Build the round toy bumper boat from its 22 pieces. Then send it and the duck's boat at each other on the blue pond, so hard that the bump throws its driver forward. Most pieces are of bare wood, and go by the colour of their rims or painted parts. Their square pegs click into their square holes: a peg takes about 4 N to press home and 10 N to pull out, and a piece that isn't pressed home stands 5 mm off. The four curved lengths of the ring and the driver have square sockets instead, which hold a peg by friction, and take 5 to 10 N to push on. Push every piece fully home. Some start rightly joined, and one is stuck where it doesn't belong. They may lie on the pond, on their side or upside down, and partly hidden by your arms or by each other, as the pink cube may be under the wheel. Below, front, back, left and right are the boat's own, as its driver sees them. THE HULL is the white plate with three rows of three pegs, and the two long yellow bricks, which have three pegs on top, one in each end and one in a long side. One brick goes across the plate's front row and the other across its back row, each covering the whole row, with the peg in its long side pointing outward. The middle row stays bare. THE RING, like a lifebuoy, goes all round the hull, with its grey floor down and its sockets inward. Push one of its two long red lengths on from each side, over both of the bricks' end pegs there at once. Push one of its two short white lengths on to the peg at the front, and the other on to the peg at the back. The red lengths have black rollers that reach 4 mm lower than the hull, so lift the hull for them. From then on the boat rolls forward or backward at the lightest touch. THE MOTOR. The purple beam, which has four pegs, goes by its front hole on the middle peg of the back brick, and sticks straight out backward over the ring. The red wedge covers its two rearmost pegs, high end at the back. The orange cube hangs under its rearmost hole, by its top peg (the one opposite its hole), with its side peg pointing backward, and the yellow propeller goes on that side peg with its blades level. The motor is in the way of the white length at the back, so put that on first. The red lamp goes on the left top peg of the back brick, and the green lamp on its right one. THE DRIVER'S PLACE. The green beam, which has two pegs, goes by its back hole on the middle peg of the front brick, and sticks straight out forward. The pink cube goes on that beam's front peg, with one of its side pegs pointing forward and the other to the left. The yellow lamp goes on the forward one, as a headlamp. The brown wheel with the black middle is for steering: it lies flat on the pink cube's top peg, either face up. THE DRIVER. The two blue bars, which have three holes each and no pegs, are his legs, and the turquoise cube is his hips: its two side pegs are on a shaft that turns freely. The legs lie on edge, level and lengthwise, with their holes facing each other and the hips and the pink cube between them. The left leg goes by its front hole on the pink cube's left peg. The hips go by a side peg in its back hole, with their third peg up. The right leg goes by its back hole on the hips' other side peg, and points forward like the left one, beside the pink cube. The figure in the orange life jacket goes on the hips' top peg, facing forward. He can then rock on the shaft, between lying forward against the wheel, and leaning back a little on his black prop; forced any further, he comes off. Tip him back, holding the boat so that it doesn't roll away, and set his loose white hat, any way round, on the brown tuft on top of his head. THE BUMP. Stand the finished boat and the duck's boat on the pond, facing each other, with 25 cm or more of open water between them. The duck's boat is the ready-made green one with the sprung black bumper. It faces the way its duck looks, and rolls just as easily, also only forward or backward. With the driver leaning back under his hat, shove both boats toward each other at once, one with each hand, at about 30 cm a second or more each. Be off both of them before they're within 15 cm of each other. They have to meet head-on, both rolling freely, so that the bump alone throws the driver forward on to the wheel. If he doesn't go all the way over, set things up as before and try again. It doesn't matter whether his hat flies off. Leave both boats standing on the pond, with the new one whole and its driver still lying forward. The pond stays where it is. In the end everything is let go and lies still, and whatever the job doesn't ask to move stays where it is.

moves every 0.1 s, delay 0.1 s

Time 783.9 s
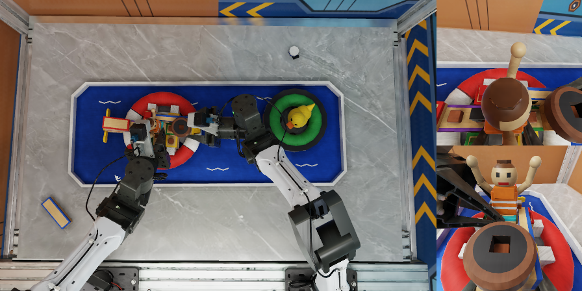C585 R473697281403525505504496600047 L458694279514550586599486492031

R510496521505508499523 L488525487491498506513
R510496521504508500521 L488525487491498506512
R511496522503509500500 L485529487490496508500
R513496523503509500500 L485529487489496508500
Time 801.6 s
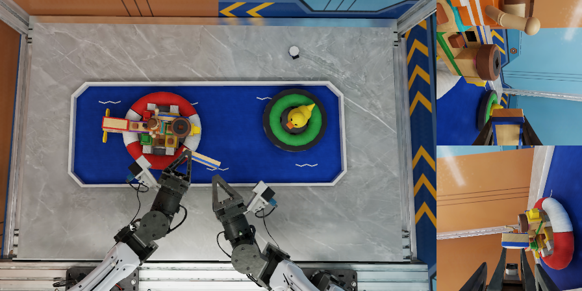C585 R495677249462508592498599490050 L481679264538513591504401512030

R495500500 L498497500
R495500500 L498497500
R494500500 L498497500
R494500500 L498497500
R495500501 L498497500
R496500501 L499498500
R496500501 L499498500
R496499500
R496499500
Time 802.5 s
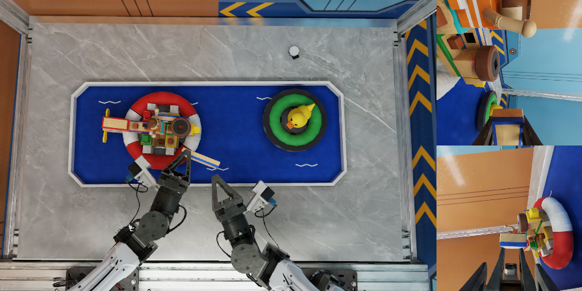C585 R495677249462508592498599490050 L480678264538512592504401512030

R496499500
R491499509500499501500
R488500516500499502500
R488500515
R491501515
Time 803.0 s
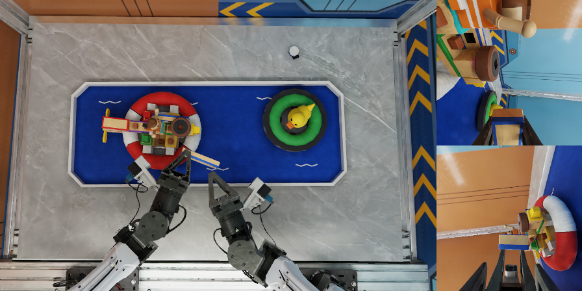C585 R492677252462508592498599490050 L480678264538512592504401512030

R493500513
R492499514
R494500512501499500500
R494500510
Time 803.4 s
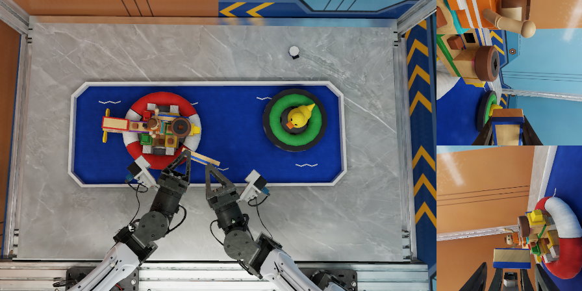C585 R491678256462508592497599490050 L480678264538512592504401512030

R495501509
R495501509
R495501508
R497500504
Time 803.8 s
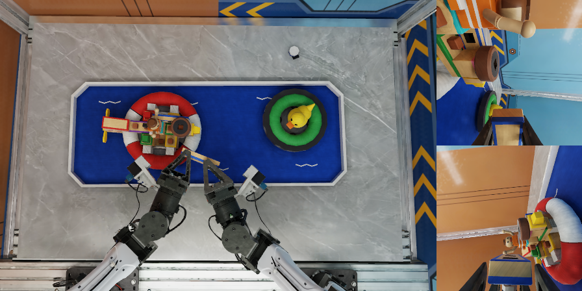C585 R489678259461509592498599490050 L480678264538512592504401512030

R498499501
hold
hold
hold
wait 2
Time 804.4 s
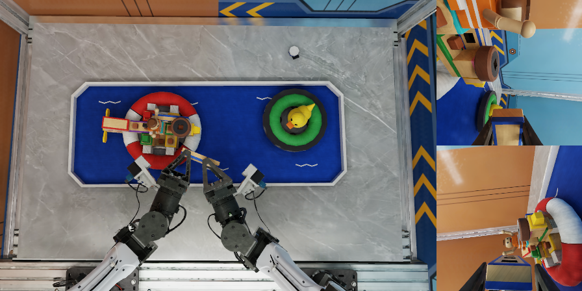C585 R489678259461508592498599490050 L480678264538512592504401512030

hold
hold
hold
R500501500499500500460
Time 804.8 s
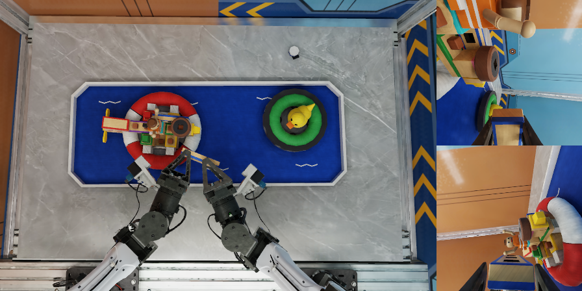C585 R489678259461508592497600490050 L480678264538512592504401512030

R500501500499500500460
R500501500499500500469
R500501500499500500470
R500501500499500500470
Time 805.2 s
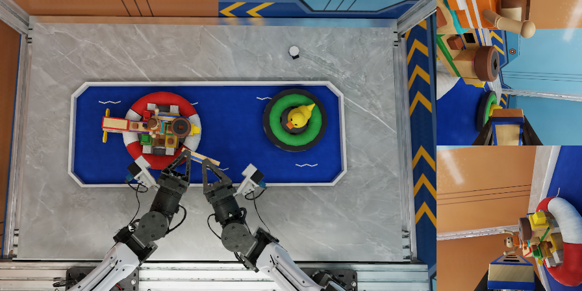C585 R489678259461508592497600490031 L480678264538512592503401512030

R500501500499500500470
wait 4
L501500500500500500523
L501499500500500500523
L501499500500500500521
R500497500
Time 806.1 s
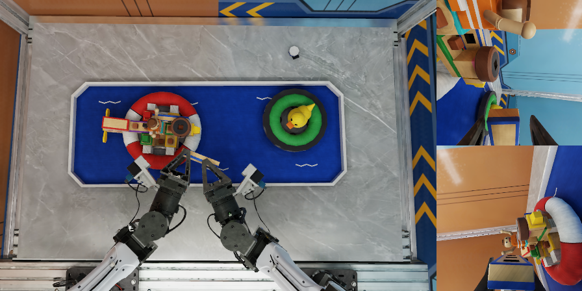C585 R489679259461510591498599489031 L480678264538512592503401512051

R500496500
R500495500
R500495500
R500495500 L498500492
R500495500 L495500484498500500500
R500495500 L493490483496499499500
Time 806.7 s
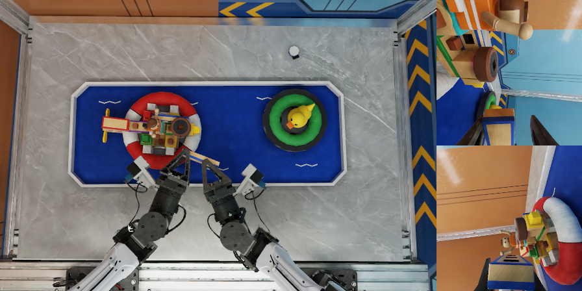C585 R489679259460510591498599488031 L479677262537511592503401511052

R500495500 L495482486494499498500
R509495498 L493476493491499499505
R518494496503500501490 L491480499487499501505
R526495492 L488486502483500506500
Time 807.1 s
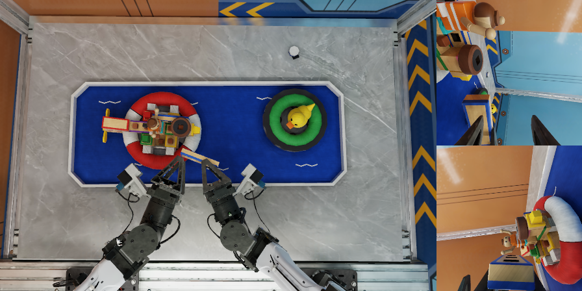C585 R490679258460509591497599489031 L477664259537510592498401512056

R529498490503499500490 L486494502480501510500
R506501497503494499490 L483503505477503516500
R483503506504490499490 L482510506474505519500
R458511513505484499490 L479520513470507522500
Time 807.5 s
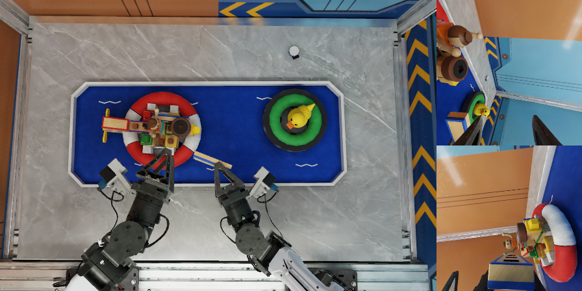C585 R495679258458508591497599490031 L471655263533524591504403524056

R442519517505480499490 L478528516466509523500
R440524516506477499490 L477539520462511521500
R442524513507477500490 L477548519458512519500
R454520510508480500490 L476553515457512513500
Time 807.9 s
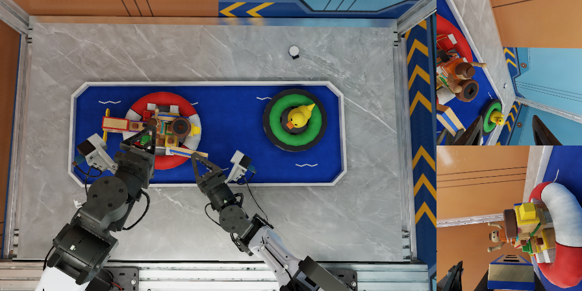C585 R477688264442508581501600491031 L461657275528553580522415548056

R464517508507483500490 L476552511457512507500
R479511508505488500490 L474552507456509500500
R490508510504492499490 L473552504455507495500
R496503505503495500490 L472551498454503490500
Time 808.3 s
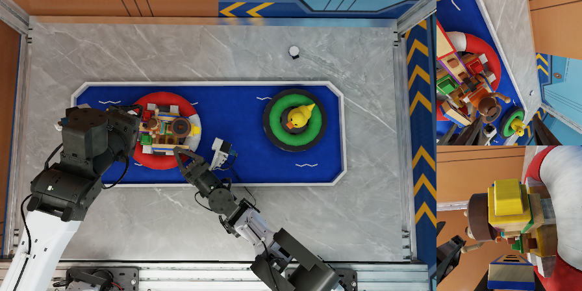C585 R469693267433506574501600493031 L452666284528576559528435571056

R498501500503497500490 L472550492453501485500
R498502497 L474546483453496481500
R498503497 L476542478452492479500
R499503497 L484535472456491479500
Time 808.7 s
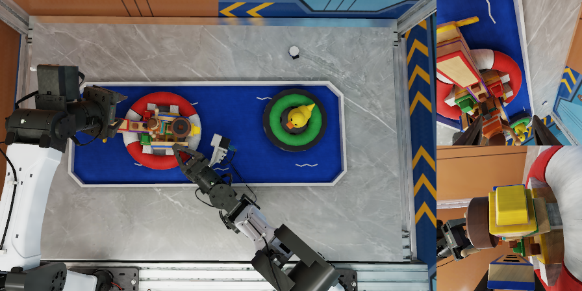C585 R468692269431505572501600494031 L438680291537590525516467593056

R499503497 L490528470460490480500
R499503498 L505525469468494484500
R499503498 L516523473476497488500
R499503498 L516515478483498492500
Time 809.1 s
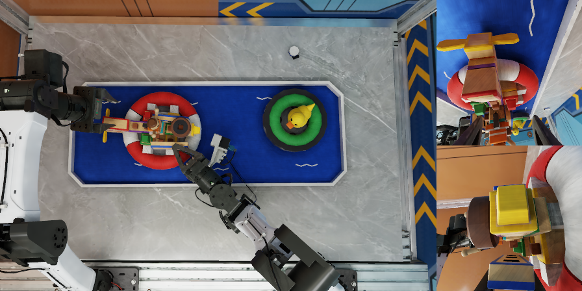C585 R468692269431505572501600494031 L433687288547588507507489599056

R499503498 L511509482488498494500
R499503498 L507508483488498496500
R499503498 L505508484489498496500
R500504498 L506506485489498496500
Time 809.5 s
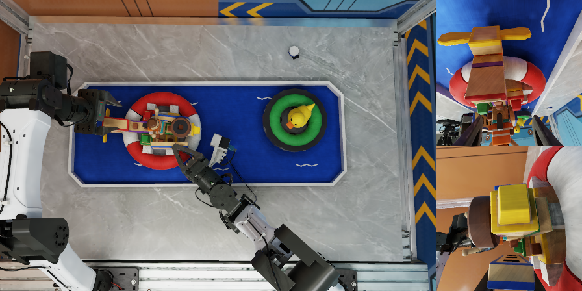C585 R468692269431504572501600495031 L434688287548588505507491599056

R500504498 L506506485489498496500
R500503499 L506506485489498496500
L506506486490498496500
R500502499 L506506486490498496500
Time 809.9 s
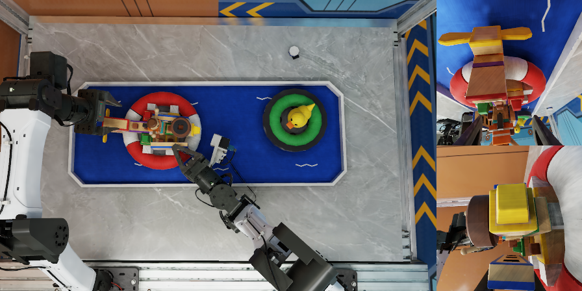C585 R468692269430503572501600496031 L435688287548588505507491599056

R500503499 L505506487490498497500
R501503499 L504507488491498497500
R501503500 L504506488491499497500
R501503499 L504507489492499497500
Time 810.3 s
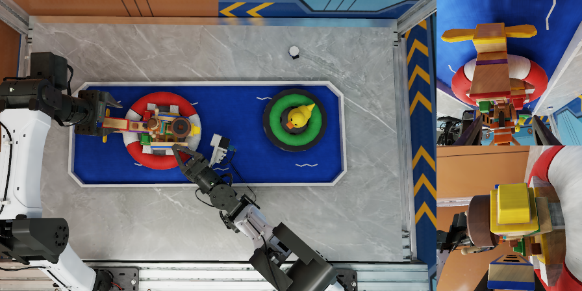C585 R468692269430503572501600496031 L435688286549587504506492600056

R500503499 L504507489492499498500
R500503499 L504507490492499498500
R501503499 L504507490492499498500
R501503499 L503507490492499498500
R501503500 L503507490492499498500
R501503499 L503507490492499498500
R501503499 L503507490492499498500
R500503499 L503507490492499498500
R501503499 L503506491493499498500
R501503499 L503505494495499498500
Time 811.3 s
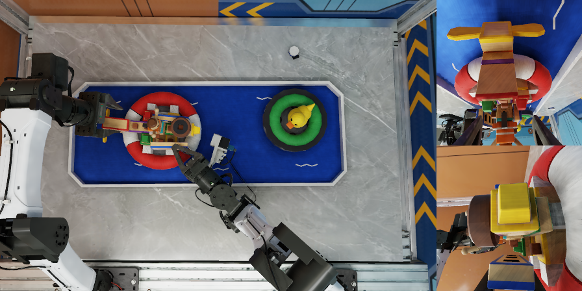C585 R468692268430503572501600496031 L435688285550587501506496600056

R501503499 L502502497497499499500
R501503499 L501501498
R500503499 L501501498
R501503500
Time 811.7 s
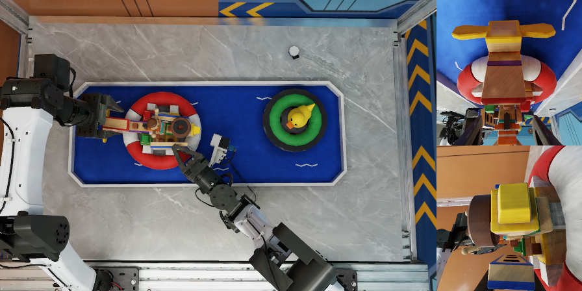C585 R468692268430503572501600496031 L435689284550586499505499600056

R501503499
R501503500 L508506499499500498500
R500503499 L515510498
R501503499 L519518498
R500503499 L519520501
R501503500 L513512504504500499500
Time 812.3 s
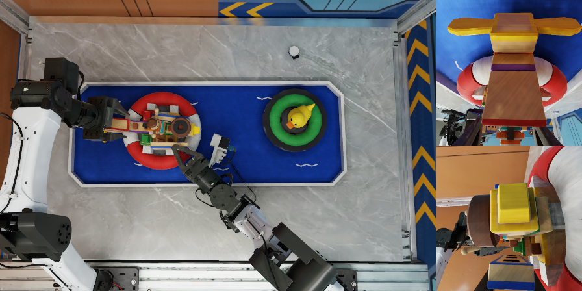C585 R468692268430503572501600496031 L439694282551586495506503600056

R501503499 L509509507505499499500
R501503500 L507507507505499499500
R501502499 L508505506505500500500
R501503499 L507501505505500500500
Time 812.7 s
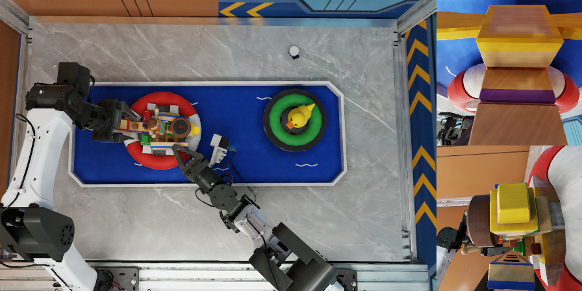C585 R468692268430503572501600496031 L442699282552585495505503600056

R500503499 L507500505504500500500
R500502499 L505500504504500500500
R501503499 L505501504504500500500
R501503500 L502501502503500500500
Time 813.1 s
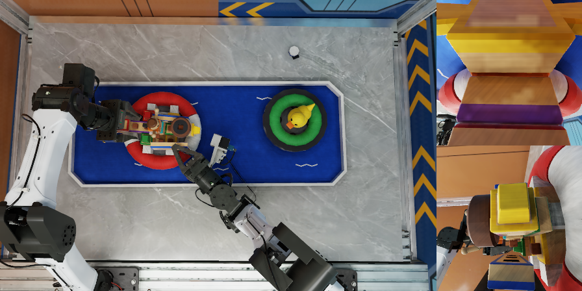C585 R468692268430503572501600496031 L443701282552586495505502600056

R501502500 L499499503503500501500
R501502500 L498497503503500501500
R501503499 L498497503
R501503499 L498497503
R500503499 L499497503
R501503499 L499497503
R501503499 L499497503503500501500
R501503500 L498497503
R501503500 L498497503
R501503499 L498497503
R500503499 L499497503
R500503499 L499497503
R501503499 L499497503
R501503500 L498497503
R501503500 L498497503
R501503499 L498497503
R500503499 L499497503
R500503499 L499497503
R501503500 L498497502
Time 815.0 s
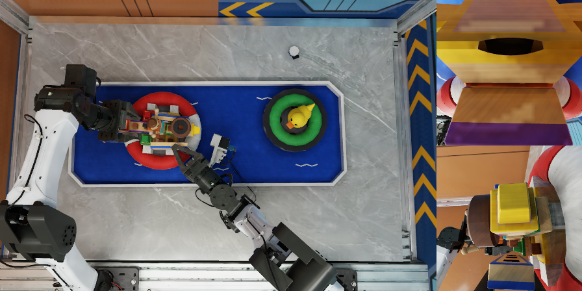C585 R468692268430503572501600497031 L443702283552586496505502600056

R501503500 L498497502
R501503500 L498497501
R500503499 L499497501
R500503499 L499497501
R500502499 L499497501
R501502500 L498497501
R501502500 L498497501
R501502500 L498496501
R500502499 L499496501
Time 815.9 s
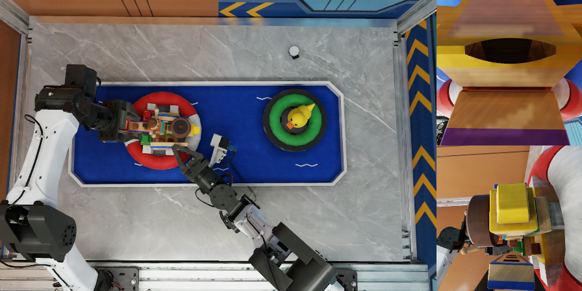C585 R468692268430503572501600496031 L443702283552586496505501600056

R500502499 L499496501
R500502499 L496496502503500501500
R501502500 L493495503504500502500
R501502500 L493495503504500502500
R501502500 L497494502503500501500
R501502499 L500494501502500500500
R501502499 L500494501
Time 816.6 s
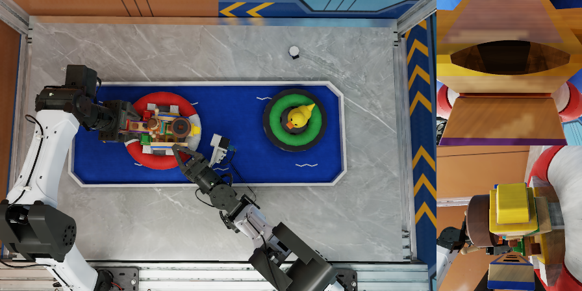C585 R468692268430503572501600496031 L443702283551586496505501600056

R500502499 L500494501
R501502499 L500494501
R501502499 L499494501
R501502500 L500494501
R501502499 L500494501
R500502499 L500494501
R500502499 L499494501
R501502499 L499494501
R501502500 L500494501
R501502499 L500495501
R501502499 L500495501
R500502499 L500495501
R501502499 L500495501
R501502499 L500495501
R501502500 L499496501
R501502500 L499497500
R500502499 L500499500
R500502499
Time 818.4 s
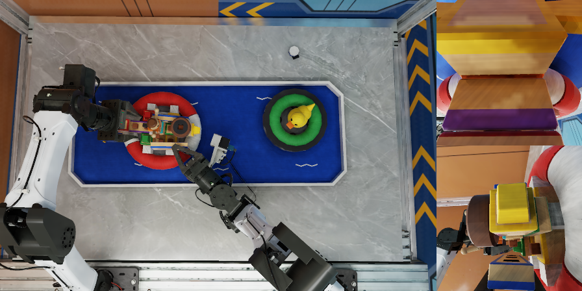C585 R468692268430503572501600496031 L443701283552586498505499600056

R500502499
R501502500
R501502500
R501502499
R500502499
R500502499
R501502499 L499501500500500500460
R501502499 L500501500500500500460
R501502500 L500501500500500500461
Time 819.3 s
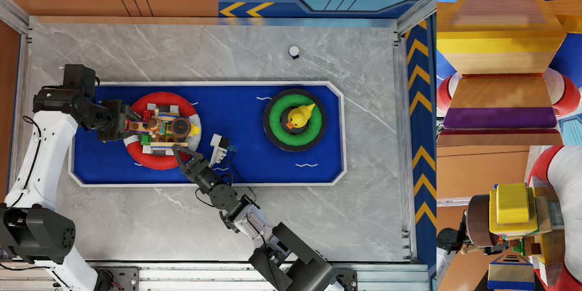C585 R468692268430503572501600496031 L443701283552586498505499600035

R501502499 L500501500500500500470
R501502499 L500501500500500500470
R500502499 L500501500500500501470
R501502499
R501502499
R501502500
R501502499
R500502499
R500502499
R501502500
R501502500
R501502499
R500502499
R500502499
R501502500
R501502500
R501502500
R500502499
R500502499
R500502499
R501502500
R501502500
hold
R500502499
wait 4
R501502503
R501502506
R500502508499500499490
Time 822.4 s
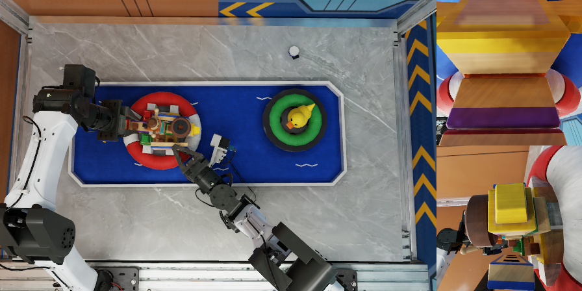C585 R468693268430504572501600496031 L443701283551586498505499600030

R499501510
R499499511
R499498511
R499499509
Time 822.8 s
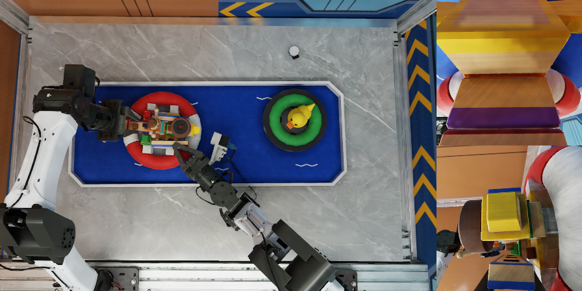C585 R468694270430504571502600496031 L443701283551586498505499600030

R500498509
R502497511500502500490
R504497512500503500490
R505497512500504500490
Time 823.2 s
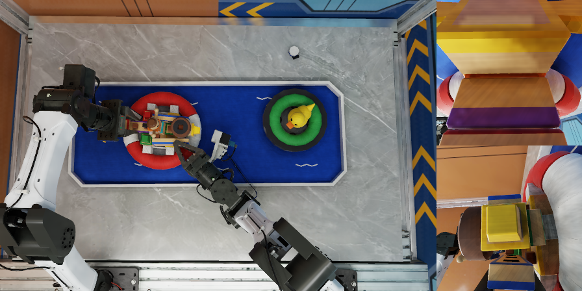C585 R469694271430504572502600496031 L443701283551586498505499600030

R505497513500505500490
R503498511500504499490
R501500509500503499490
R499501507499502499490
R497502505 L501500500500501499490
